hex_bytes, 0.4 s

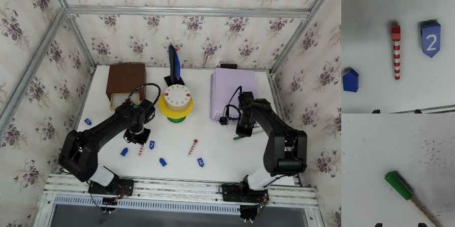R 344 880 398, 12 99 -3, 33 -2 94, 30. L -155 856 341, -4 99 -11, 96 1 -29, 28. Camera 950, -1 86 50, 100 1 0

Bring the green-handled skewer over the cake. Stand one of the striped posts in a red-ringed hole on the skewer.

8337D17436B970AF15A93800800800800800800B0F
